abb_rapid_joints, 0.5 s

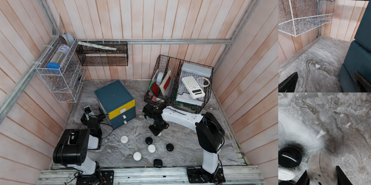R joints 46 111 82 -64 1 8, 240 -55 49, -3 -3 -100, 62 -78 0, 43. L joints 0 91 13 69 -23 -9, 363 370 110, 91 38 -15, 40 -92 7, 97. Camera -111 66 888, 63 -1 -78, -2 -100 0
T_ROB_R: MoveAbsJ [46.3,110.9,82.3,-63.7,0.7,7.9], vmax, fine, tool0;
T_ROB_R: g_MoveTo 43.3;
T_ROB_L: MoveAbsJ [-0.5,91.1,13.0,69.1,-22.6,-8.6], vmax, fine, tool0;
T_ROB_L: g_MoveTo 97.0;

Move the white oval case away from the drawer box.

T_ROB_R: MoveAbsJ [45.3,108.5,80.9,-63.0,1.1,6.7], vmax, fine, tool0;
T_ROB_R: g_MoveTo 38.0;
